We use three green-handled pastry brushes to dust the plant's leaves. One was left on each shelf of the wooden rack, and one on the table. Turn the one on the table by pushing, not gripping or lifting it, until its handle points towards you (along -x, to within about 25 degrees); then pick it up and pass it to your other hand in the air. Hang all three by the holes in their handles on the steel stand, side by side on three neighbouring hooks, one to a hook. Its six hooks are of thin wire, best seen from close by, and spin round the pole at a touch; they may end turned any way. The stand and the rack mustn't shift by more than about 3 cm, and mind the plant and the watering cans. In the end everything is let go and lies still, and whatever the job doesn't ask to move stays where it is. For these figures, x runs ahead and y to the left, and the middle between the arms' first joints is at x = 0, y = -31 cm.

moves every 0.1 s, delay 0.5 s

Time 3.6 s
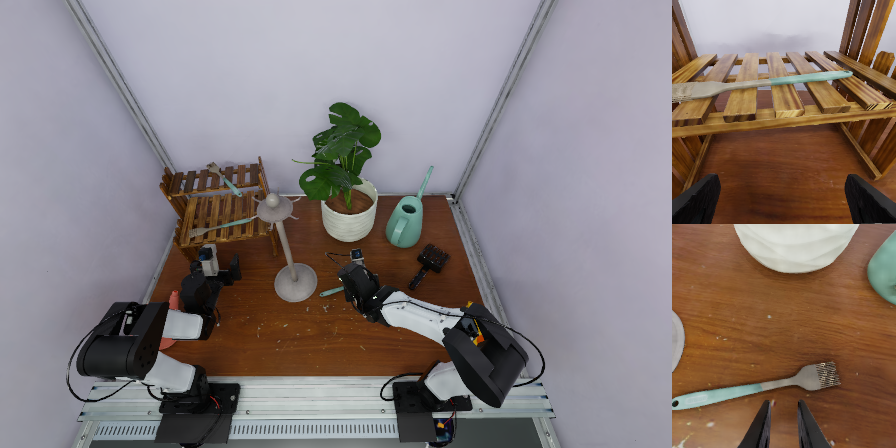C551 R511703356493574566598495517014 L408692373497518598600501503091

R486506491491499500500
R491507493494500500496
R493508496496500500500
R493509498
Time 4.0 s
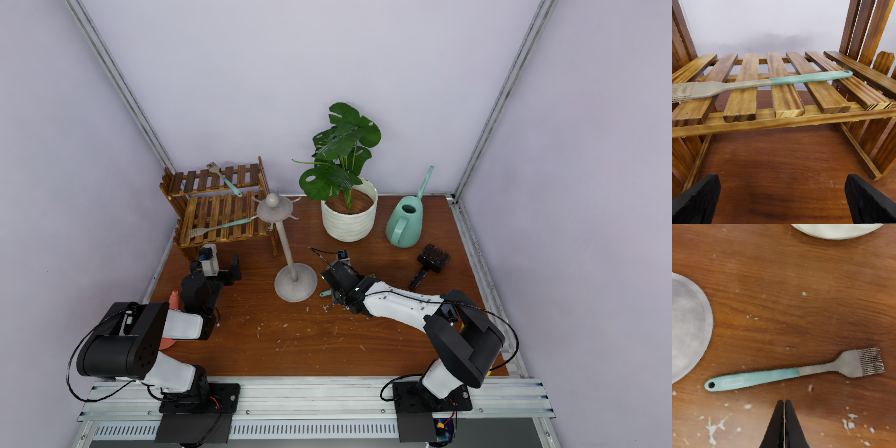C551 R502707352491583554598497520002 L408692373497518598600501503091

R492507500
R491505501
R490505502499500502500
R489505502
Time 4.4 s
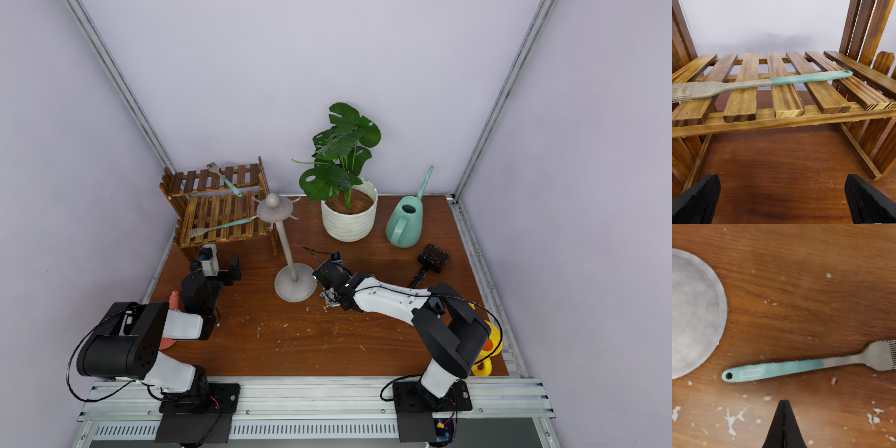C551 R500710351491586549598499521000 L408692373497518598600501503091

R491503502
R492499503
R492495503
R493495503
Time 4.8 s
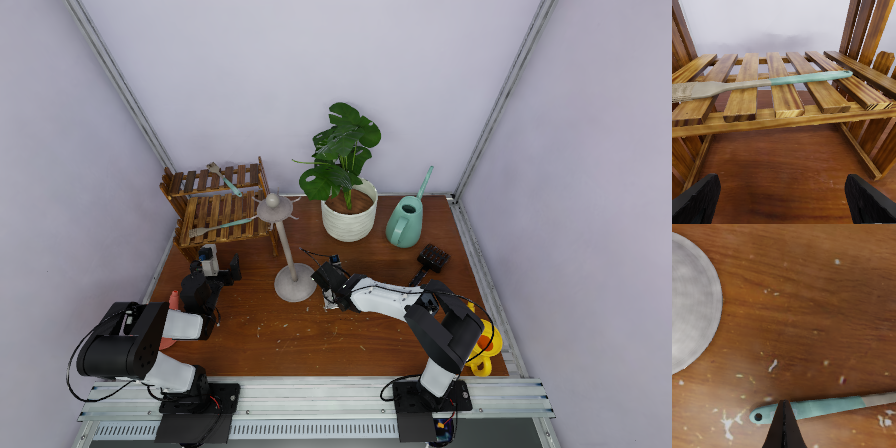C551 R499714350491588547598498521000 L408692373497518598600501503091

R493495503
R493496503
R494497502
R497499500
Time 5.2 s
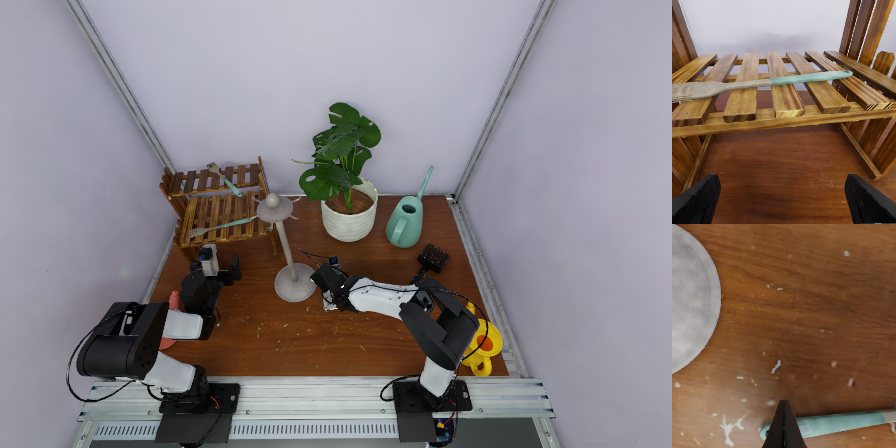C551 R499715350491588546598499521000 L408692373497518598600501503091

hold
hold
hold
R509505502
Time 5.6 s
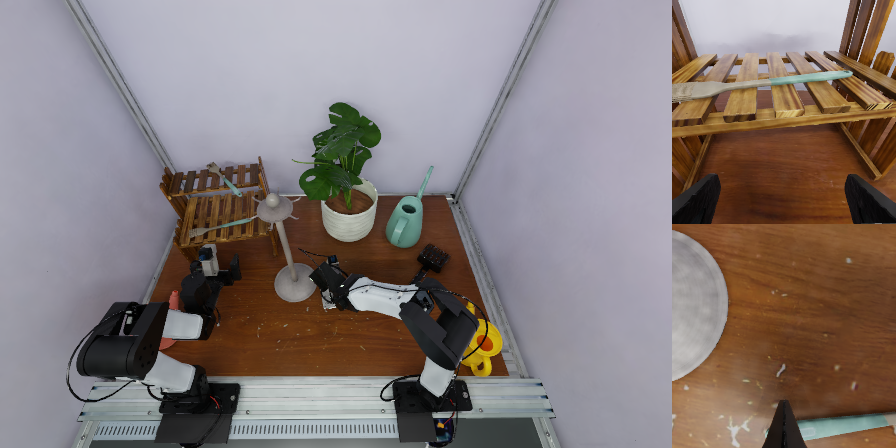C551 R497714351490588547598500521000 L408692373497518598600501503091

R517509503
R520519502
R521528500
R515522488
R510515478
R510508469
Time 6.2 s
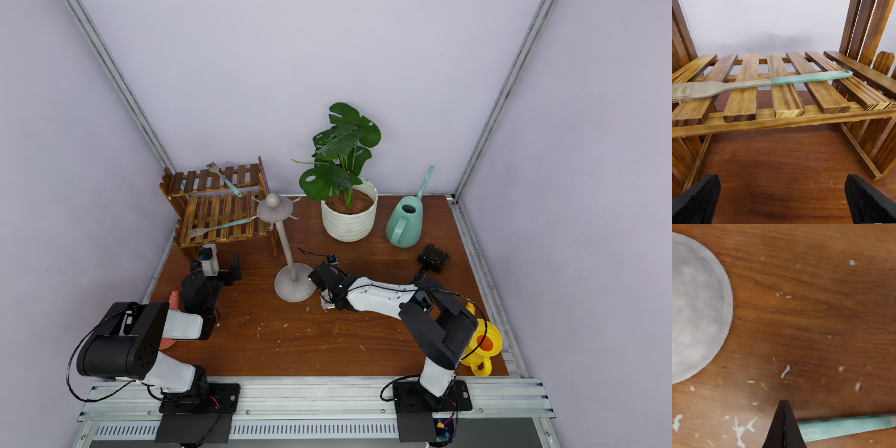C551 R497714351489587548598501521000 L408692373497518598600501503091

R513505462
R520506460
R525506461498501497500
R529506464498502497500
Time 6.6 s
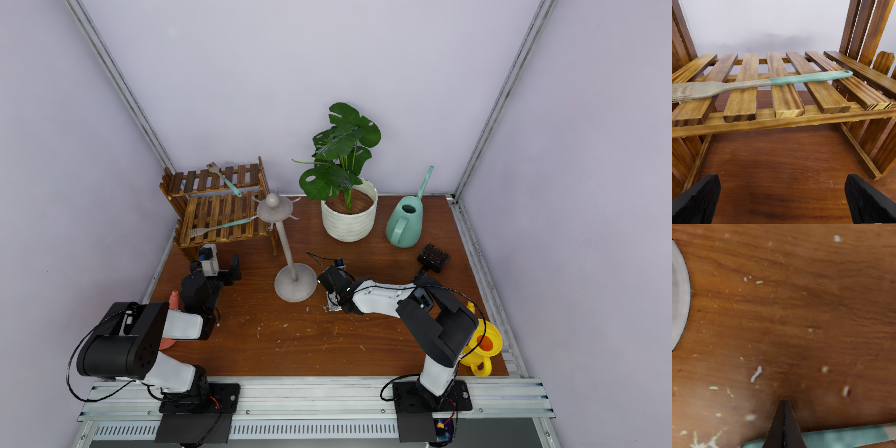C551 R502720349490587548598500520000 L408692373497518598600501503091

R532506465498502496500
R535506469498502496500
R535506471499502496500
R535506475499502496500
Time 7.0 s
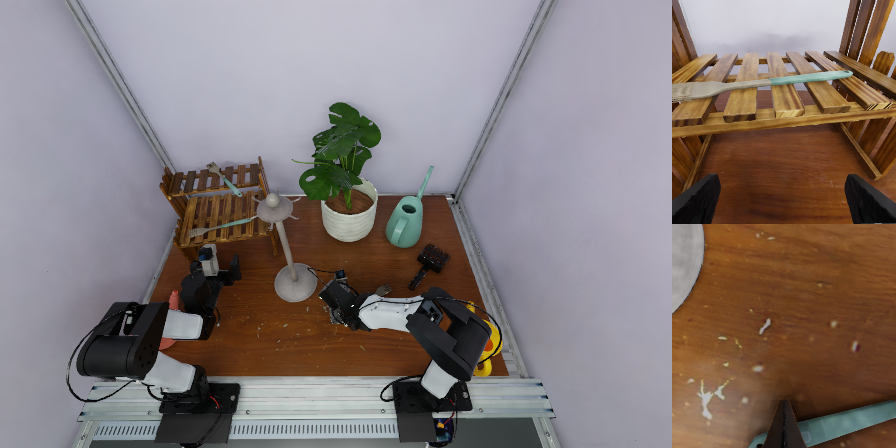C551 R504720338486587548597503523000 L408692373497518598600501503091

R535506476499502495500
R535506479499502495500
R535506481499501495500
R535506483499501495500
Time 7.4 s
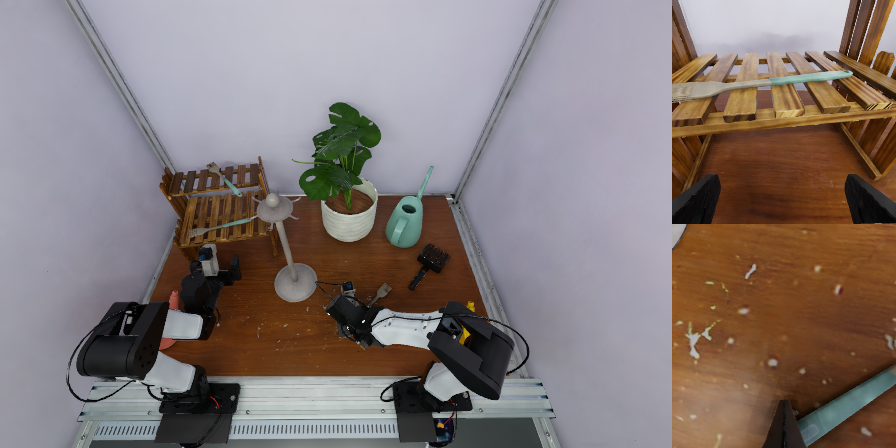C551 R511720330486587548597504523000 L408692373497518598600501503091

R534506485499501495500
R533507487499501495500
R532507488499501495500
R531506489499500495500
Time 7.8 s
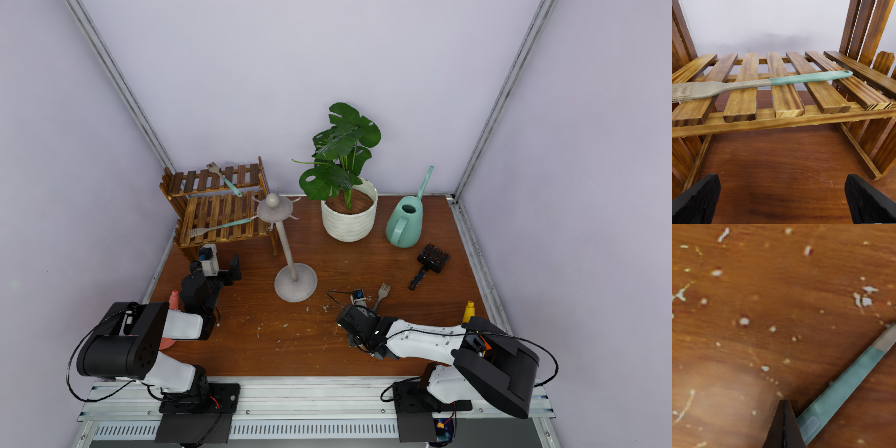C551 R517720325486587548597504522000 L408692373497518598600501503091

R529505489499499495500
R520498491499499495514
R512492492498499495505
R510487491498506495508
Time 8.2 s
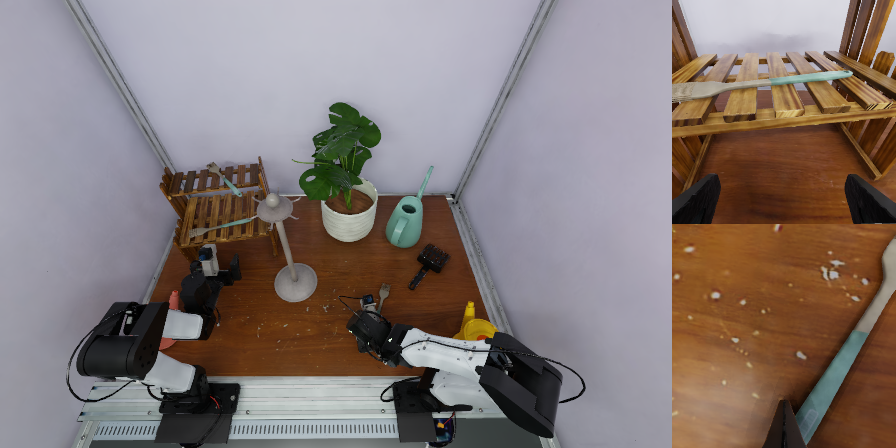C551 R524720321487587548598504521000 L408692373497518598600501503091

R508480490500512497500
R511477489502520498518
R518479488503526497513
R524482488503529496518
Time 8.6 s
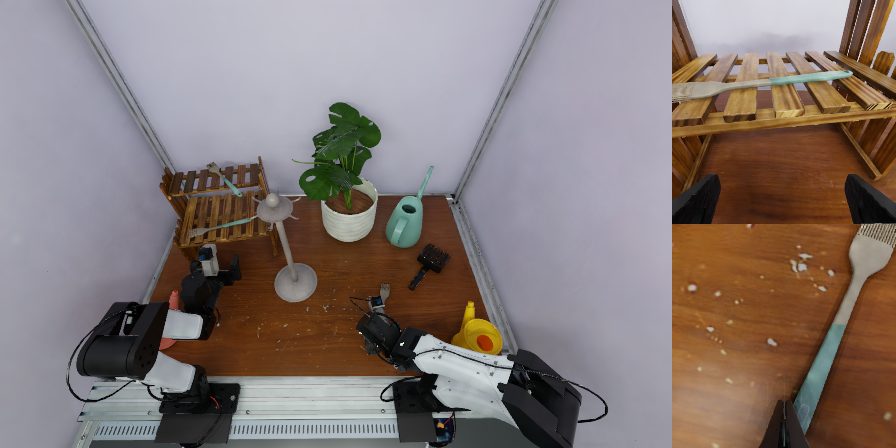C551 R528719320488587548598502520008 L408692373497518598600501503091

R526483489503530496512
R525489494503523496506
R522493498503516496500
R519497501503509495500
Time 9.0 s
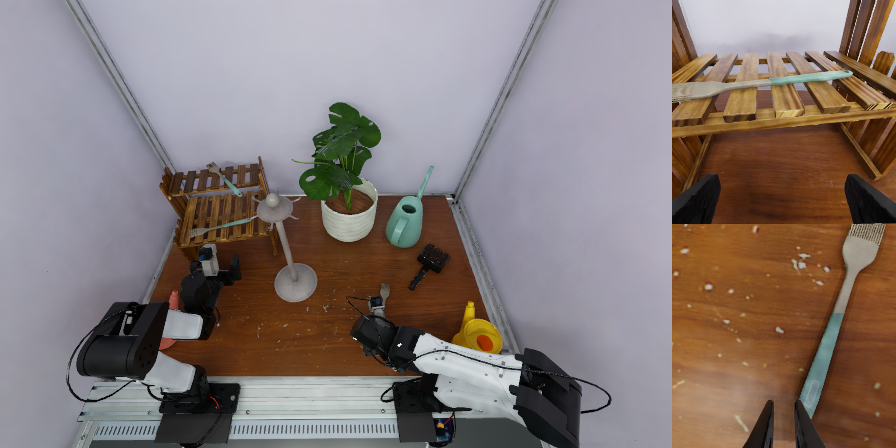C551 R526711316494587549600503507025 L408692373497518598600501503091

R514497502503505496500
R511497502503502496500
R509497502503501497500
R507497502502501497500
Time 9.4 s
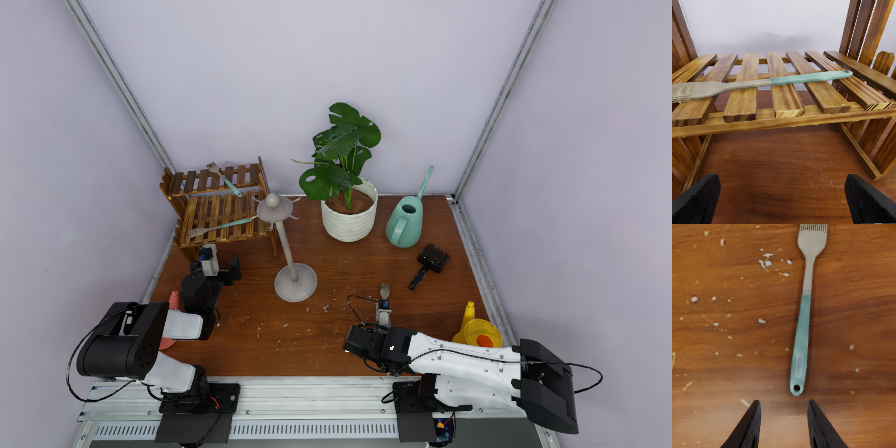C551 R529709314504587549599503488034 L408692373497518598600501503091

R505498501
R503499501
hold
hold
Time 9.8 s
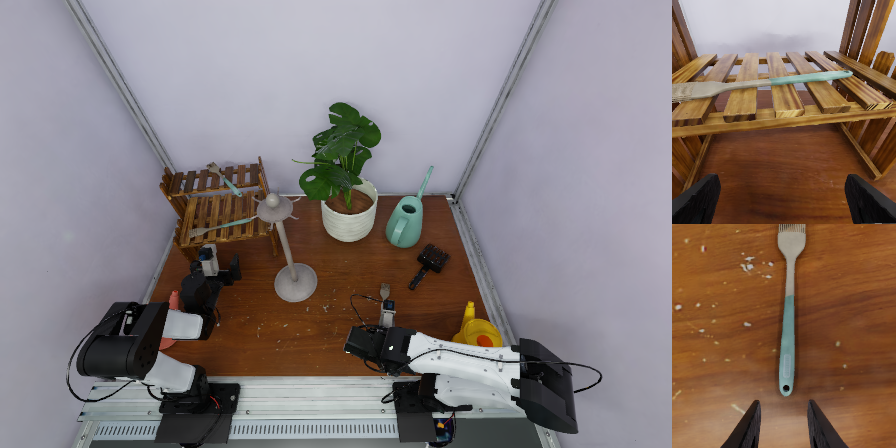C551 R531708314507586550599501485034 L408692373497518598600501503091

hold
hold
R498505502
R498511504500501500500
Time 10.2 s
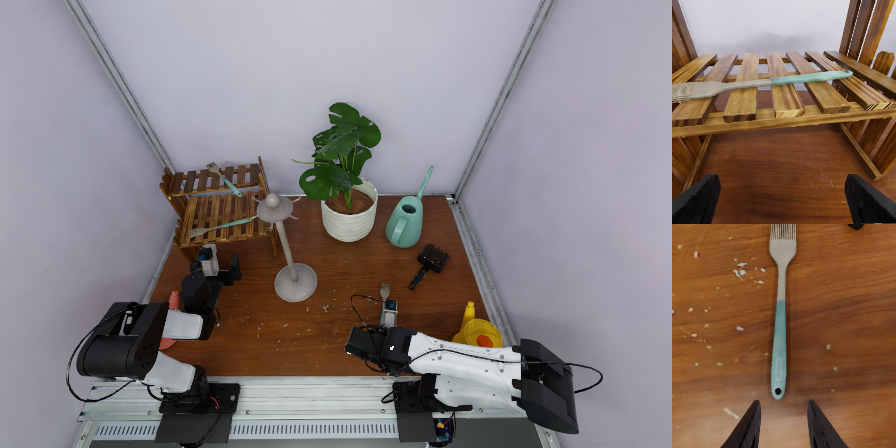C551 R532708314509586551599499484034 L408692373497518598600501503091

R498519507500502500500
R499525507
R500526506500502499500
R499522505
R499518505
R501516505
R502515503
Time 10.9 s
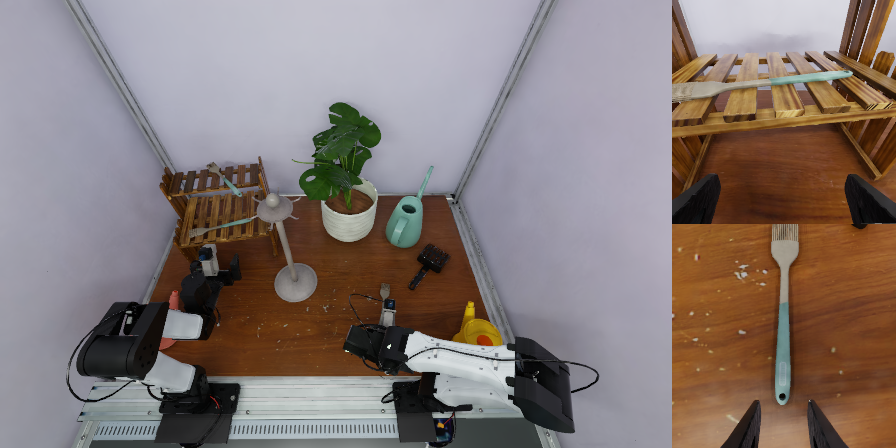C551 R532711316510585551598499482034 L408692373497518598600501503091

R503515502
R503515502
R505515502
R504513501
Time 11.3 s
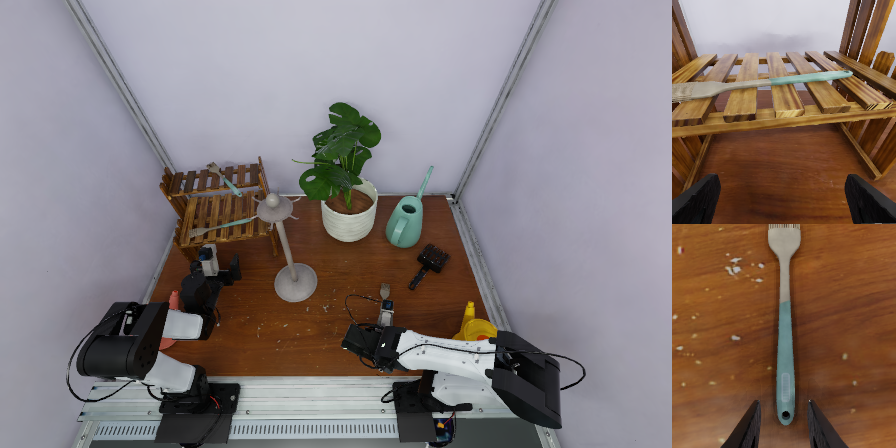C551 R531715317510585551598500480034 L408692373497518598600501503091

R504511499
R503509498
R505509497498499499466
R506509497498499498466
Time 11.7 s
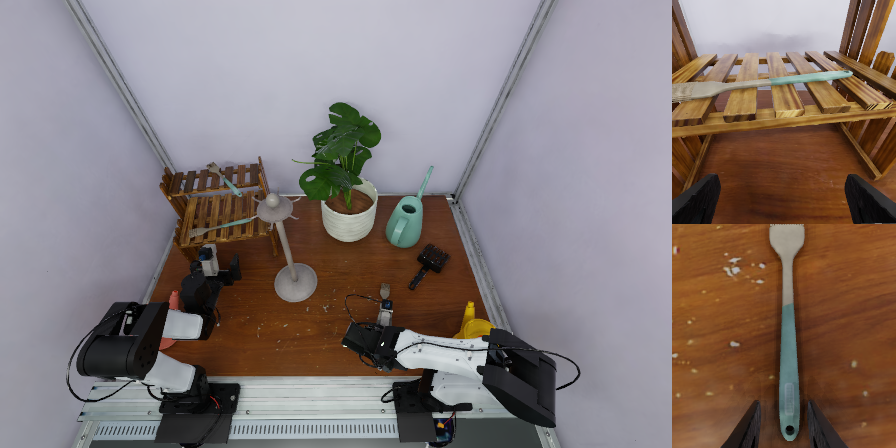C551 R531718319510585552598500480034 L408692373497518598600501503091

R506509496498499498486
R505508496497499498500
R505507495497500498500
R505507495497500498500
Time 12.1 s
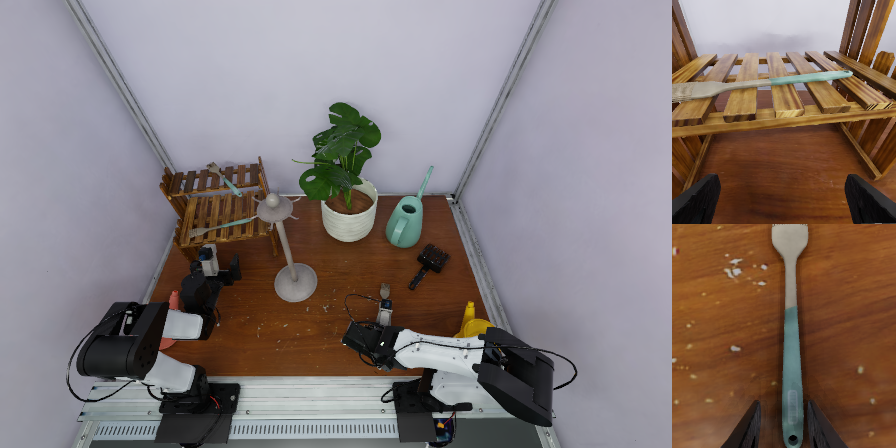C551 R530718320509585552598501480014 L408692373497518598600501503091

R505507494497500498500
R505507494497500498500
R505507494497500498500
R506507495497500498500
